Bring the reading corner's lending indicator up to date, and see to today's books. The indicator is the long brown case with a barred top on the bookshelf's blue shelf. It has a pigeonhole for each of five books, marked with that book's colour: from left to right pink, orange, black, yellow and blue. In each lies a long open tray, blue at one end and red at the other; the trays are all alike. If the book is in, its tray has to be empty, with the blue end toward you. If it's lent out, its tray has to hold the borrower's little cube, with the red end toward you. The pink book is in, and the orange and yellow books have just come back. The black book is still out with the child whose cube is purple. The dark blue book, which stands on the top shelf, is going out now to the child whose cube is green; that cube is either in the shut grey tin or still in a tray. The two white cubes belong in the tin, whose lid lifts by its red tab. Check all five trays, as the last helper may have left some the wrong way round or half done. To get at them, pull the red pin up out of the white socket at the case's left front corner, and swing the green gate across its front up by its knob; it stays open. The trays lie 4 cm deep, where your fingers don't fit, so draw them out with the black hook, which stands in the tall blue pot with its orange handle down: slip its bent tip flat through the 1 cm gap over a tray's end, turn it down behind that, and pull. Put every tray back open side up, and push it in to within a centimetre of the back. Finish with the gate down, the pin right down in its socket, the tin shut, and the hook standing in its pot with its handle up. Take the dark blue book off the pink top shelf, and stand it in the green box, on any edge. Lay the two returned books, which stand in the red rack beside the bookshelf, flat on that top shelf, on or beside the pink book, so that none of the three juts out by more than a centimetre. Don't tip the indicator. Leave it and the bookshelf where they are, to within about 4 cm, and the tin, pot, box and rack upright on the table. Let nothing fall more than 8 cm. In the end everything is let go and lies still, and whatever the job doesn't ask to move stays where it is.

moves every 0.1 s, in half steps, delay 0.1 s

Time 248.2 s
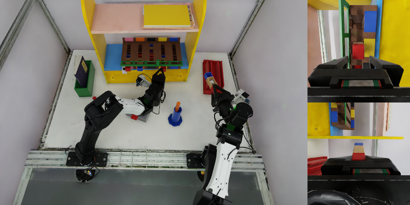C561 R568672360482504598502400504024 L505694405518497598504600502042

L507504522
L509502522
L505504516
L503504512
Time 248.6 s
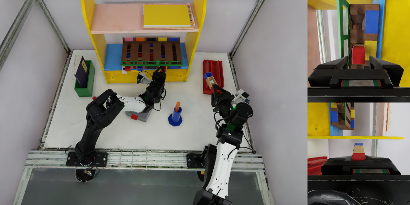C561 R568672360482504598502400504024 L506694410518497598504600502042

L505502512
L505502516
L505500518
L503502516
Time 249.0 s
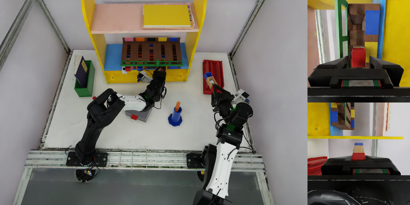C561 R568672360482504598502400504024 L506694412518497598504600502042

L502504510
L502504504
hold
hold
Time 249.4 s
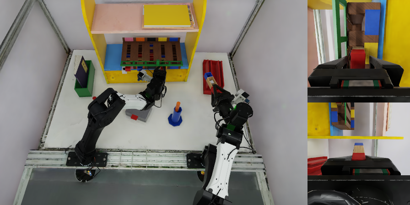C561 R568672360482504598502400504024 L507694414518498598503600502042

hold
L500498500500500502495
L500496500500500502495
L500496500500500500490
L500496500500500500490
L500496500500500500490
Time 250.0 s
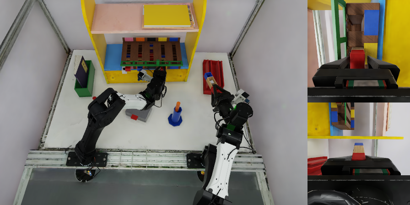C561 R568672360482504598502400504024 L507694414518498598502600501035

L500496500500500500490
L500496500500500500490
L498498498500500500490
L498498498500500500495
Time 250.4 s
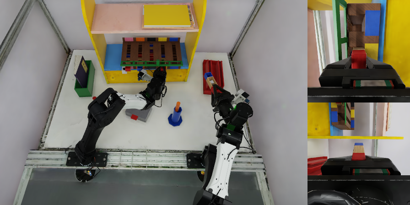C561 R568672360482504598502400504024 L507694414518498598503600502024

L498498498500500500495
L499494472500500500495
L500490446500500500505
L498490418
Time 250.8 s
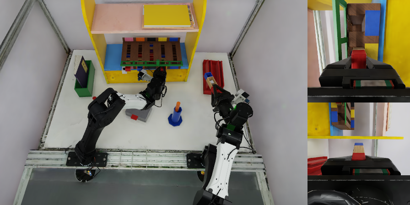C561 R568672360482504598502400504024 L507694414518498598503600502023

L497490398
L496490418
L494490420
L494488416498498498500
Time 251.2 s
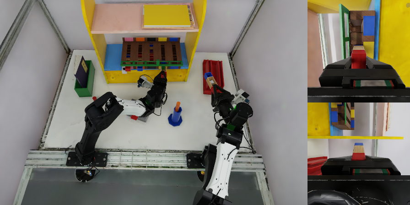C561 R568672360482504598502400504024 L507694402518498598502600501024

L494488418
L521484435492498498500
L534476460490494494500
L531468479492492492500
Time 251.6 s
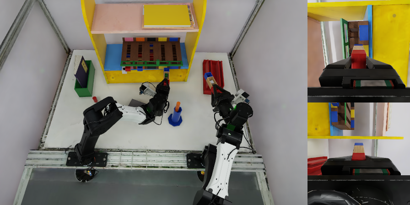C561 R568672360482504598502400504024 L512695391522502598499600499024

L531466485492490490500
L526486489490490496500
L528498489490492498500
L524508489490494500500
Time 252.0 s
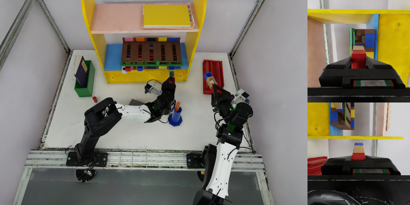C561 R568672360482504598502400504024 L518689390520504598503600496024

L516512495492494500500
L508510502494494500500
L506502506496494498500
L506500506498494496500
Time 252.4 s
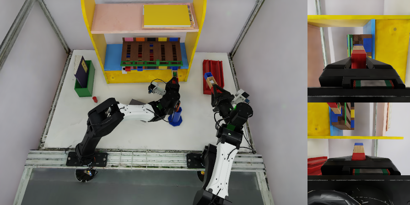C561 R568672360482504598502400504024 L522690390520507598501600492024

L506496508498494496500
L504496508498496496500
L500498504498496496500
L496496502500496496500
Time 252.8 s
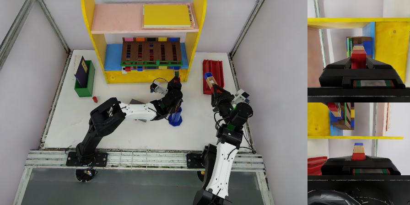C561 R568672360482504598502400504024 L524690391519508598501600491024

L494498502500496496500
L494498502500496496500
L494496500500496496500
L494496500500496496500
L494496500500496496500
L494496502500496494500
L494494502500496494500
L494494500502496496500
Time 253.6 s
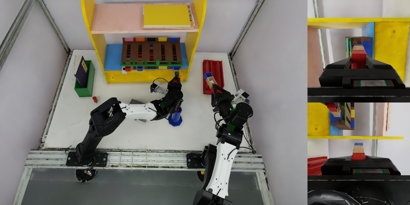C561 R568672360482504598502400504024 L524691391519509598501600491024

L494494500502496496500
L494494502502496496500
L494494502
L494494502
L494494502
L494494500
L494494500
L494494500
L496494500
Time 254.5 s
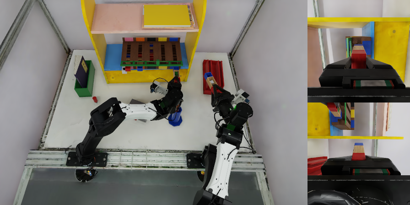C561 R568672360482504598502400504024 L524691391519509598501600491023

L496496500
L496496500
L496496500
hold
L496498510
L497498516
L497496520500498496500
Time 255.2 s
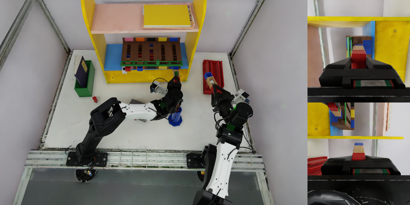C561 R568672360482504598502400504024 L523690392518508598501600491023

L501496518
L505494514
L507496514
L507500516
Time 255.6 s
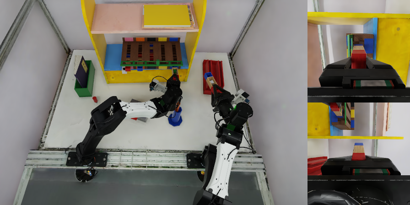C561 R568672360482504598502400504024 L522690395516508598503600492023

L507500514
L506502508
L508502502
L510502498
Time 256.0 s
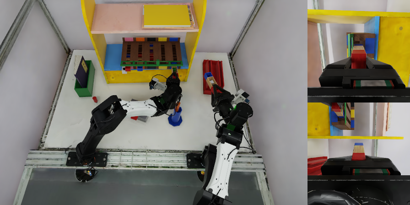C561 R568672360482504598502400504024 L522690397515508599504600492023

L510502498
L508502498
L508500498
L508500498
L508500498
L508500498
L508500498
L508500498
L506500498
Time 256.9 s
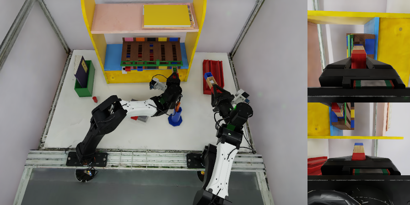C561 R568672360482504598502400504024 L522690397516508598504600492023

L504502498
L502502498
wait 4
L500502506
L501502514
L501502522
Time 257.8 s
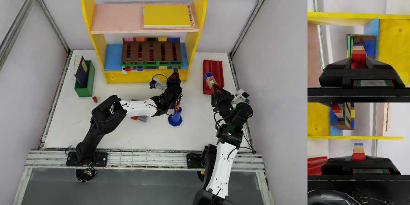C561 R568672360482504598502400504024 L523690397517508598503600491023

L499502528502498502500
L498508534506498502500
L498512538510500502500
L498510542514500501500
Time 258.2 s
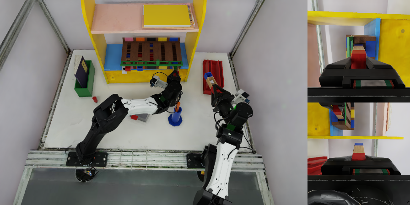C561 R568672360482504598502400504024 L523691401517508598504600492023

L498504544516500501500
L498502548516500501500
L498502550514500503500
L498502548510500504500
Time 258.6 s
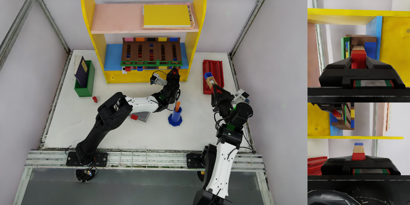C561 R568672360482504598502400504024 L523693408516502599504600498023

L498500544508500504500
L497500528
L499498514
L498498504502502502522
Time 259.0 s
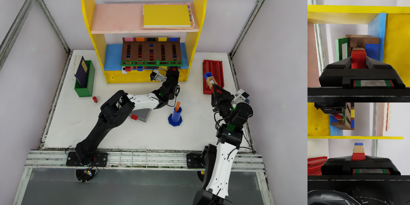C561 R568672360482504598502400504024 L523694415516499599504600500023

L498498502502500502522
L498498502502500502514
L498492502
L498492502
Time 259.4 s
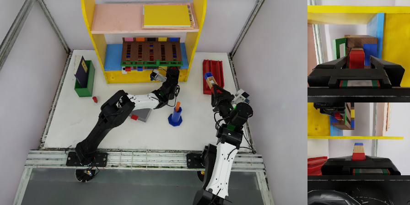C561 R568672360482504598502400504024 L523695415516500599503600500044

L498492502
L493488476
L488488451
L476490423500502502500
L470480405
L472472421500500500500
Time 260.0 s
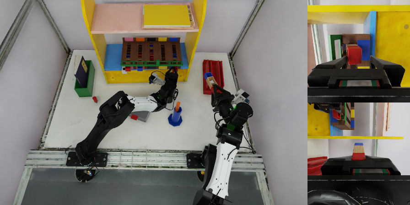C561 R568672360482504598502400504024 L522698411517501599502600499045

L461478432496502498500
L447492438492502498500
L446496452492500498500
L448498450488504499500
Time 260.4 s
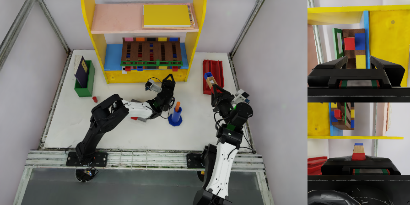C561 R568672360482504598502400504024 L516698398520505598498600495045

L447508444484506501500
L447516444484506503500
L449518440482508503500
L449526436482510505500
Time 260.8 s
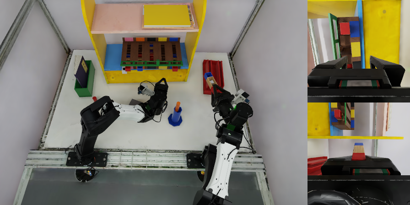C561 R568672360482504598502400504024 L508699393520511597497599489045

L445532432480512507500
L443532431478512507500
L441532431478512505500
L439536429478512507500
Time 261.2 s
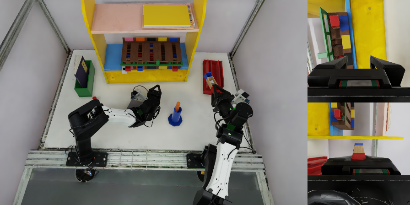C561 R568672360482504598502400504024 L499704384525522594493598479045

L437540427476512507500
L437544427476512509500
L437544429476510509500
L437546429476510509500
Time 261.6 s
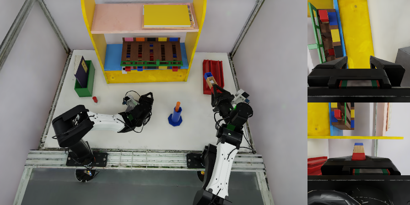C561 R568672360482504598502400504024 L489708374530532590489595470045

L435548427474510509500
L437548431476510511500
L435550431476510511500
L433554429477510513500
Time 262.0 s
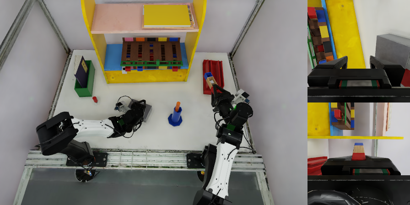C561 R568672360482504598502400504024 L482711366532541585485591462045

L437552435477510513500
L443548441478510511500
L450546448480508511500
L452546452482506511500
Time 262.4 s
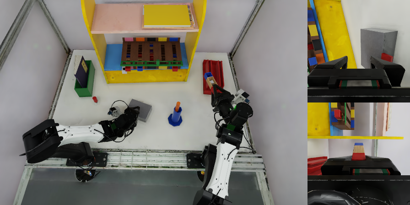C561 R568672360482504598502400504024 L473716358536550579480587454045

L458542458484506511500
L462536464486504509500
L473530471490502508500
L477532479492502508500
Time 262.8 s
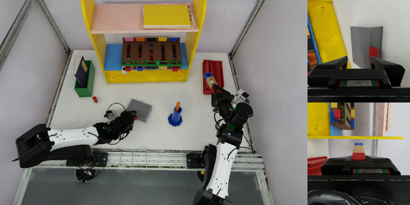C561 R568672360482504598502400504024 L469718354536555575478584450045

L479536485492502508500
L477540489492502508500
L479540489492502508500
L480538493494502506500
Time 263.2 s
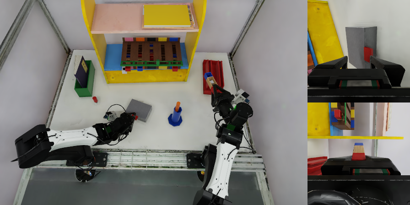C561 R568672360482504598502400504024 L468721352537558573475582448045

L482530495496502504500
L484522495
L488516495
L488514495
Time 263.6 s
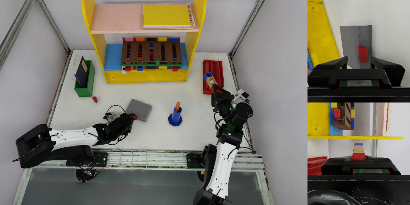C561 R568672360482504598502400504024 L467723352537560571475580446045

L486516495
L486516495
L486516495500500506500
L484516495500500506500
L484516495500500506500
L486514495
L484516495500500506500
L484514495500500506500
L486514495
L484516495
L490524504500500506500
L495532514500500506500
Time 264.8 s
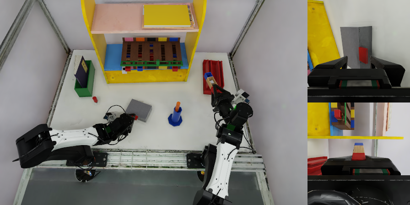C561 R568672360482504598502400504024 L468723352537559571475580446045

L499538522
L505532524
L509522522
L509516520504504498500
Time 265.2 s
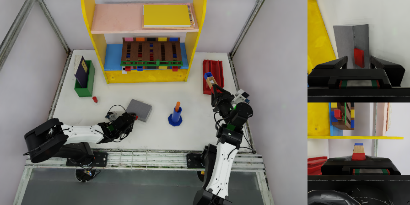C561 R568672360482504598502400504024 L468729355534562571473579444045

L509508516506504498500
L507504512506502498500
L504500506
hold
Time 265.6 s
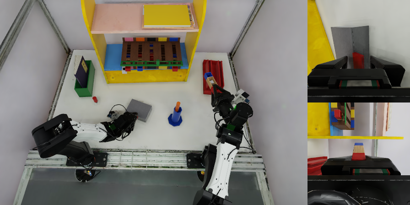C561 R568672360482504598502400504024 L470732358535561571473579445045

L496482502500502502500
L496470502494500504500
L496448506488500509500
L496436504485500513500
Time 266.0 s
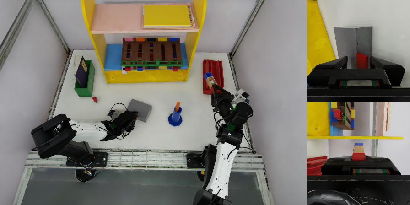C561 R568672360482504598502400504024 L470730359536562570474579444045

L492438506477498517500
L490444508473498519500
L489454513469498521500
L489466513467498524500
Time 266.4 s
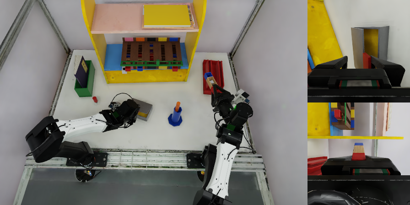C561 R568672360482504598502400504024 L474715364533568565472573438045

L489482513465500526500
L488488511465500526500
L491492516467502524500
L495496520467502524500
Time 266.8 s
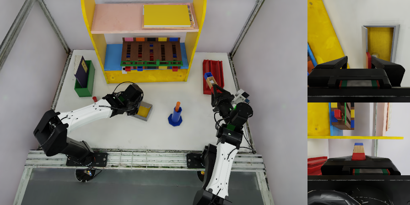C561 R568672360482504598502400504024 L476707370527579556469562428045

L497502524469502521500
L497506526469502521500
L497506524469500521500
L497506524471500519500
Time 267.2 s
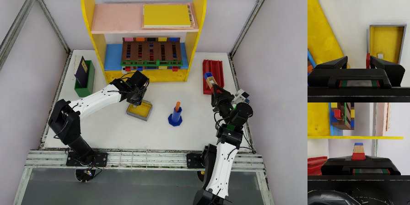C561 R568672360482504598502400504024 L479705378520587545466549420045

L495510522471502519500
L495514520471502519500
L495518518471498517500
L493520514471494517500
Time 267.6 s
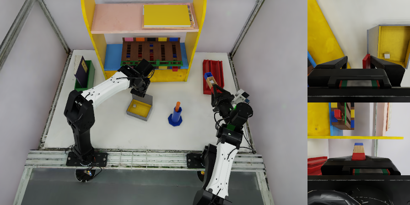C561 R568672360482504598502400504024 L483704387515592535465538415045

L490522506473490515500
L488522503475486515500
L486520495477486513500
L484518491479486513500
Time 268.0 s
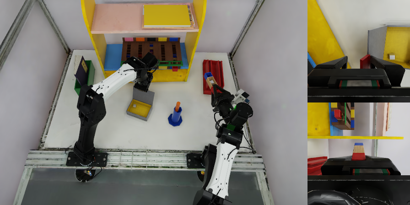C561 R568672360482504598502400504024 L485705392511595528466530411045

L481516487482488511500
L481516485484490511500
L481514483486492509500
L481514483488494509500
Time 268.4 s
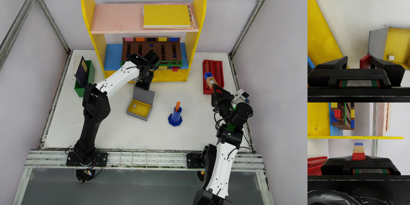C561 R568672360482504598502400504024 L486706394508597524470525408045

L477484471492502506500
L472454461496512506500
L458440454500524506500
L448426450506536506500
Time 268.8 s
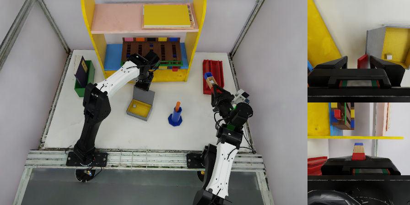C561 R568672360482504598502400504024 L485706392507597522468523408045

L432440453508544508500
L422468460509550512500
L425496469509550514500
L437508477509548512500
